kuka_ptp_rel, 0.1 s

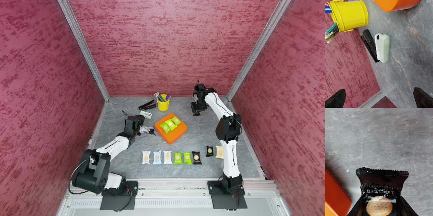R joints 13 134 129 -72 1 5, 493 -194 117, 22 3 -98, 14 -99 0, 41. L joints -15 79 36 10 -3 98, 383 215 127, 82 -15 -55, -50 27 -82, 91. Camera -131 74 893, 64 -1 -77, -1 -100 1

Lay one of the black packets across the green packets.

R: PTP_REL {A1 0.91, A2 -0.21, A3 0.16, A4 -0.41, A5 0.02, A6 -0.21}
R: GRIP(39.3)
L: GRIP(91.8)
